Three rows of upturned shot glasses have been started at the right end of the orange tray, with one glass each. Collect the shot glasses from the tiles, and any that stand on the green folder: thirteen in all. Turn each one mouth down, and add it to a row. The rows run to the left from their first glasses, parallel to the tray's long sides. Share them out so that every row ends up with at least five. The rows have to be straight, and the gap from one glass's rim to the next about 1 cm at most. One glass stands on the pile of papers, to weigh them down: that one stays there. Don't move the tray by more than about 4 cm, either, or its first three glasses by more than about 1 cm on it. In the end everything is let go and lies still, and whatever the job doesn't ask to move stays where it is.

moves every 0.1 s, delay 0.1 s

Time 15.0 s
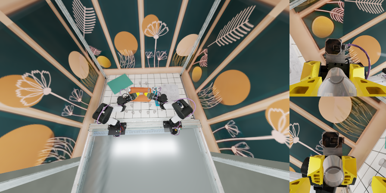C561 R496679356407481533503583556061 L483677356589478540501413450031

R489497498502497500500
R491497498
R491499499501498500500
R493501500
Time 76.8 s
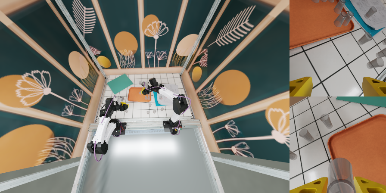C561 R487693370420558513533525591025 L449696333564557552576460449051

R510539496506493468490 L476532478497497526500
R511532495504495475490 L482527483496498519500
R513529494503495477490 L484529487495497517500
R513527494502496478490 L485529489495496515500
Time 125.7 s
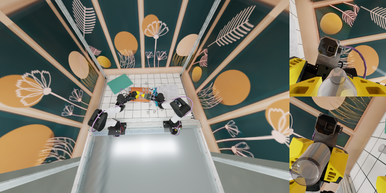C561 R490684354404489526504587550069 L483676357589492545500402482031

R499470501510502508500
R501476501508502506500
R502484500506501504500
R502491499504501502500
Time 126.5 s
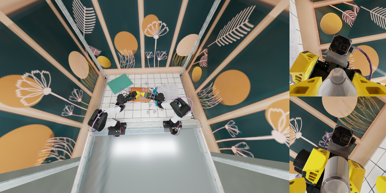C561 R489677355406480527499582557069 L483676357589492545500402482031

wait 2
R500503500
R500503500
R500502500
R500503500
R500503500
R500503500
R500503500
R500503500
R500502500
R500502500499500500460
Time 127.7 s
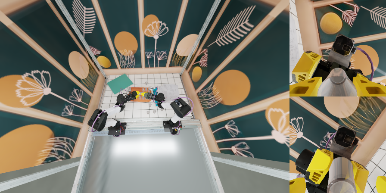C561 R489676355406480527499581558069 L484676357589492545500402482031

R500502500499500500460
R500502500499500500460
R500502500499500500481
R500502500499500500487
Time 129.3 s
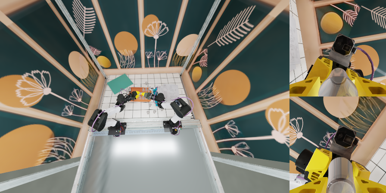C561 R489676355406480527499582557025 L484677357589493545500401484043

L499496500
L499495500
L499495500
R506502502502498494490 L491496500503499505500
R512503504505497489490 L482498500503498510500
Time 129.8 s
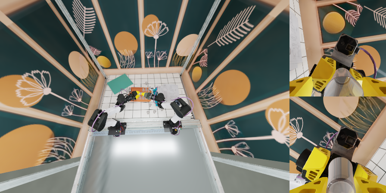C561 R489676355406480527499582557025 L484678357589494545501401485051

R515507509508494482490 L472501501503498517500
R517507513511492478490 L466504502503498522500
R510509515512489475490 L467511502501499526500
R505513515512488473490 L468516500500500528500
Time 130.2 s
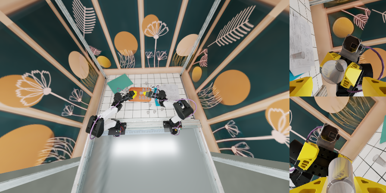C561 R494678359404492525510578562025 L474677358586505550516403482051

R501518513511487472490 L468522498498500529500
R501521512511487472490 L466525497498500529500
R501524512510487472490 L466525496498500529500
R502531514508488471490 L466523496499501529500
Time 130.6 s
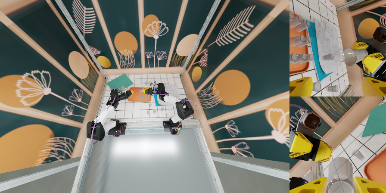C561 R493679366403513519522564574025 L463683360579528554543411484051

R502536513506488471490 L466521496500501528500
R502536511505488471490 L464521499500499529500
R503533511506489471490 L463525501499498529500
R504531511507490471490 L462526503499497529500
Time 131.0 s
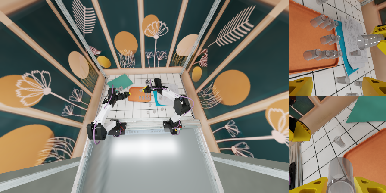C561 R491686373408536513530548582025 L453688360569547555564425484051

R504530509507490471490 L461527504499497529500
R503530507507490471490 L461525505500497530500
R501530506507489471490 L462524506500497530500
R502530506507490471490 L462523507501496530500
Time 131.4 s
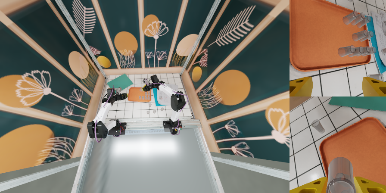C561 R489693380419557512535530589025 L443696361552564556582445486051

R504530506507490471490 L462523509501496529500
R505530505506491471490 L464523510501496529500
R507522501503492478490 L472519508500496522500
R508521499502493480490 L476519507500496519500
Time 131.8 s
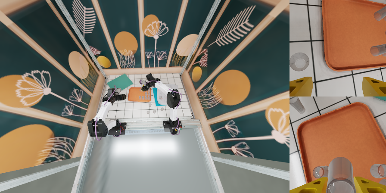C561 R487700385435574514533511594025 L434703363533574558594469487051

R509518497501494482490 L480519507501497517500
R506517498501494484490 L482520508501497516500
R505515497501494486490 L485516509502498515500
R505514495500495487490 L489511510502498513500
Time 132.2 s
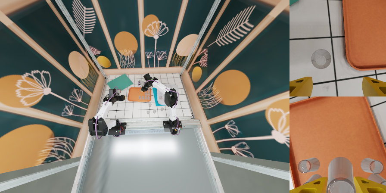C561 R487705387446583516530501595025 L429709363520579558598483490051

R506511495499496489490 L491508510503498511500
R505509495499496490490 L493508510503498510500
R505509495499496491490 L494509509502498509500
R504510495499496491490 L494509509502498509500
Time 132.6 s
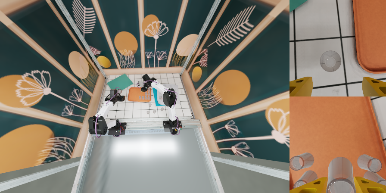C561 R488708387453586518528495596025 L427712364512580558599492491051

R504509494498496492490 L494507508502498508500
R503507494497496494490 L495504507502498506500
R504504494496497495490 L496502506502499504500
R504503493496498496490 L497501505502499503500
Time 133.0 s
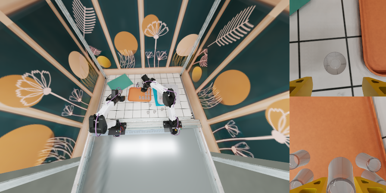C561 R488710387457588520526491596025 L426714365507581559600498491051

R504502493496498497490 L498501504
R503503492495498497490 L498501504
R503503493496498498490 L498500504
R502503494496498498490 L499501503
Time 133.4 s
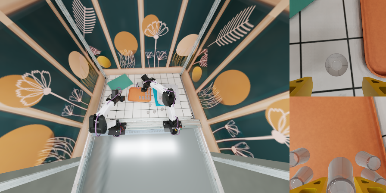C561 R488710387459589519525491596025 L426714366506580560600499492051

R502503494497499499490 L499500502
R500501496
R499500498
hold
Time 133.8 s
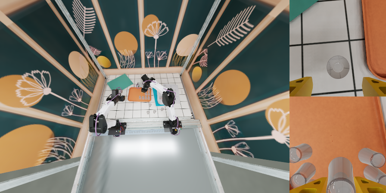C561 R489711386461591516524493597025 L426714367504580560600501492051

R498499499
R498499499
hold
hold
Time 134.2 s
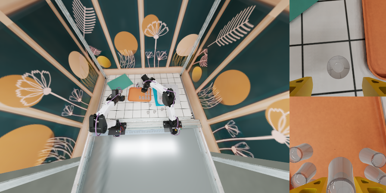C561 R489711386460590516524494597025 L426714367504580560600501492051

hold
hold
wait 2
R499513501497500498490 L501512504495500500495
R498523501495500497490 L501520508492500500495
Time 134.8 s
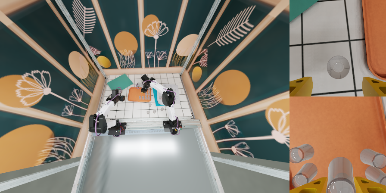C561 R489711386460590515524494597025 L426715367504580560600501492050

R498527501494500496490 L501522510491500500500
R500527501494500496490 L501512513495500500500
R501520501496500497490 L502502516498500500500
R502514502497501498490 L502500516499500499500
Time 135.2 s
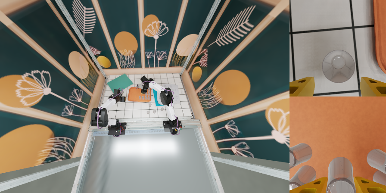C561 R488719386463592510524499597025 L426724367503587549600501492047

R502512502 L501501513499500499500
R503512503498501498490 L501501511499500499500
R504512503498501498490 L501500510
R504513503497501498490 L501499511500500499500
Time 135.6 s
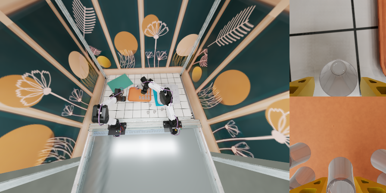C561 R489722386465593508524500597025 L426728369503589545600501492047

R505512504498501498490 L501498511500500499500
R505511504498501499490 L501498511499500499500
R504507504 L501496509
R504504503 L501495507
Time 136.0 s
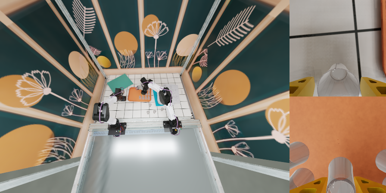C561 R489725385466594506524502597025 L426729370503590543600501492047

R504504503 L501494505
R504504504 L501494505
R504504504 L501494505
R504504504 L501496504
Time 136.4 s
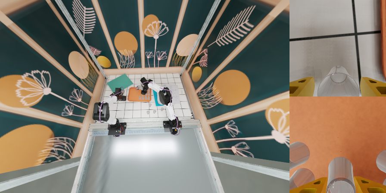C561 R489725385466594506523502597025 L426729371503590544600501492047

R504503504
R504502504 L500501498
R503500503 L500502497
L500501497
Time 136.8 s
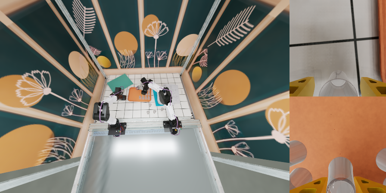C561 R490726386466594506524503597025 L426728372503589545600501492047

L500501497
L501501497
L501501498
hold
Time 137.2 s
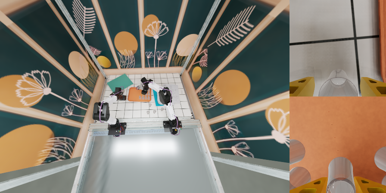C561 R490726386466594506524503597025 L426728372503590544600501492047

hold
hold
hold
R499499500500500500520 L500500500500500500471
R499500500500500500520 L500500500500500500471
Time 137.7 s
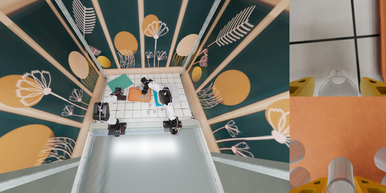C561 R490726386466594506524503597027 L426728372503590544600501492040

R499500500500500500515 L500500500500500500484
L500500500500500500487
R500501499 L500500500500500500487
L500500500500500500487
R500487499502500501500 L500485500506500500490
R500473499504500503500 L500471500511500499490
R500464498502503510500 L502459499510500491490
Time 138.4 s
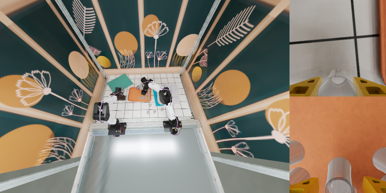C561 R490726387466594506524502597043 L426727372503589545600501492031

R499454497499506517500 L504453497507500484490
R501447495497509524500 L509458494502501478490
R502445496495511527500 L515459493500501475490
R501448494495512529500 L524460489499502473490
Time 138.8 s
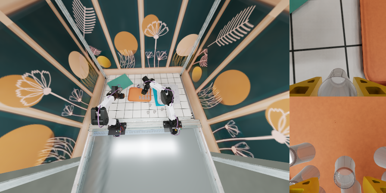C561 R490719385455589504528509596043 L427715372515585551599488492031

R498450492494511530500 L529460487499502472490
R497452488494511530500 L532460486499501471490
R497449488495511531500 L533461485499501470490
R498449488496511531500 L534462485499501470490
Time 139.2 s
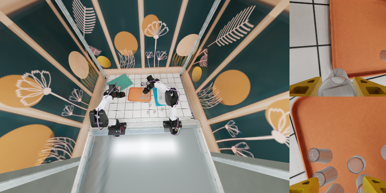C561 R492711382436577502535526590043 L434705370536579549593464490031

R499448488496511532500 L536462486500501470490
R500448487497510532500 L537463487500501470490
R500449486497510532500 L539464487500501470490
R501449485497510532500 L541466487501502470490
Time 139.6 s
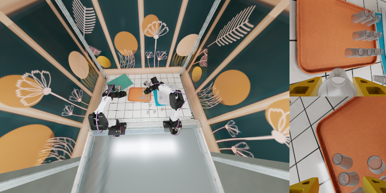C561 R494703376420560504537544582043 L443697366555568548580441492031

R502449485498510532500 L542469487501502470490
R503449485498510532500 L542470488502502470490
R504448485499510531500 L541468490503501469490
R504448483499511532500 L541467491503501469490
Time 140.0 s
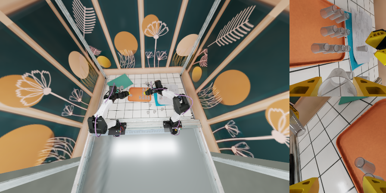C561 R495697370408539510533560572043 L455691362571553546562422494031

R505447482500511532500 L540464492504501469490
R506447480500511532500 L540463493505501469490
R505446480501510532500 L538463494506500470490
R504450486504509525500 L527466496507499476490
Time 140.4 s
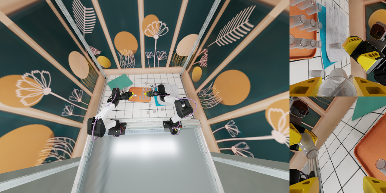C561 R498692364403518518525574562043 L468688359583535544540408497031

R503452486505509523500 L522465498508498478490
R504454487505509522500 L518468501508497480490
R506460486504510521500 L518473500507497481490
R506463487504509519500 L515478501506496483490
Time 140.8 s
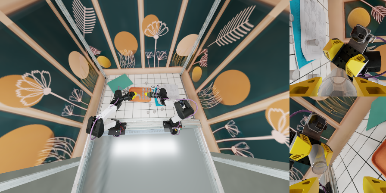C561 R497686360403502523515580557043 L476683356589518542522402496031

R506465490505509517500 L511482503505496486490
R505466492505508515500 L508483503505495487490
R505469492505508514500 L506484503505495488490
R504471492505508514500 L506487502505496489490
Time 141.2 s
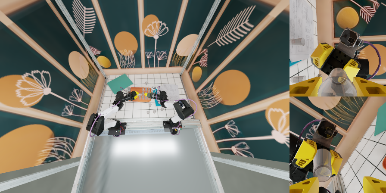C561 R497683358404494527510583555043 L481680356591509542511401496031

R504474492504508513500 L505487502505496489490
R505475493504507513500 L505487501505496490490
R507478495504507511500 L502488501505496492490
R508481497504506509500 L499488501505496493490
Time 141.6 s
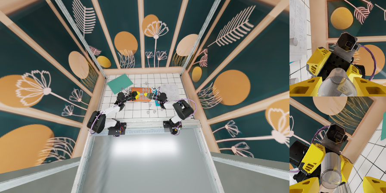C561 R496680356405487529506584554043 L484680356591503542505400496031

R507484497504505507500 L497490501505495495490
R507486497504505506500 L497493501504496496490
R506487497504504506500 L497494500504496496490
R506486497504504505500 L497494500504496496490
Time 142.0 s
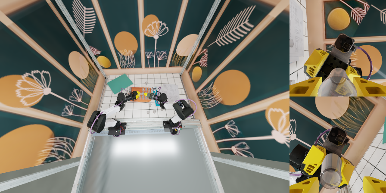C561 R497680356406485532505584554043 L484678356590501543503400495031

R504486497504502504500 L497494500504497497490
R503488497504501503500 L498492501504498497490
R502492498503500502500 L498493501503499498490
R501497498 L499495500
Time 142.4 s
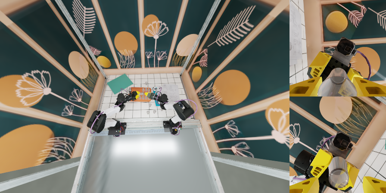C561 R498676355408480534503582557043 L484678357589498545501400493031

hold
hold
hold
R499502500
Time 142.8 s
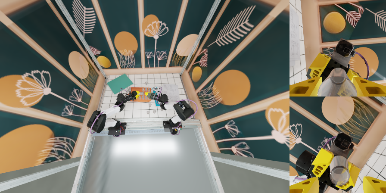C561 R498676355408479534503582558043 L484677357589496545500400492031

R499502500
R499502500
R499502500
R499502500
R499502500
R499502500
R499502500
R499502500
R499502500
R499502500
R499502500
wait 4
R493501501500498500509
R488500501500497500509
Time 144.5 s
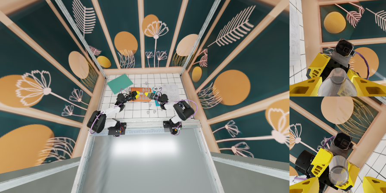C561 R498676355408480534503582557043 L483677357589497545500400492031

R485500502500496500505
R485499504500497500500
R487499505500497500500
R488500504
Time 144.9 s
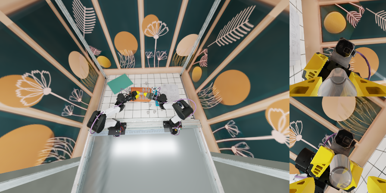C561 R494676354407480530501582557052 L483677357589497545500400492031

R489501504500498500500
R489501504
R489500505500498500500
R490499505
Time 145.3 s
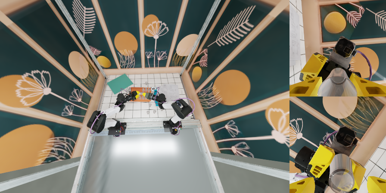C561 R492676354406480528500582557052 L483677357589497545500400492031

R493500505
R495501505
R496501505
R496501505
